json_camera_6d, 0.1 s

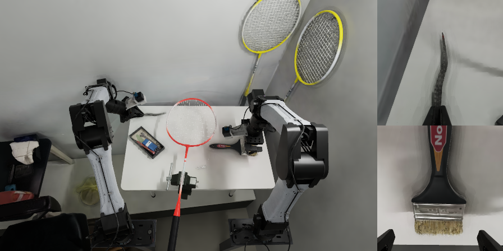R 239 68 912, -3 55 83, 3 -83 55, 94. L -216 -51 1018, 68 22 71, 23 85 -48, 8. Camera 859, 3 -53 -85
{"right": {"position": [0.239, 0.068, 0.912], "rotation": [-0.999, -0.043, -0.004, 0.034, -0.834, 0.550], "gripper": 0.094}, "left": {"position": [-0.216, -0.051, 1.018], "rotation": [0.702, -0.482, -0.525, 0.227, 0.849, -0.477], "gripper": 0.008}}

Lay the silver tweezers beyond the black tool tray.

{"right": {"position": [0.242, 0.065, 0.904], "rotation": [-0.999, -0.035, -0.004, 0.028, -0.845, 0.534], "gripper": 0.095}, "left": {"position": [-0.205, -0.048, 1.016], "rotation": [0.654, -0.512, -0.557, 0.222, 0.834, -0.506], "gripper": 0.004}}
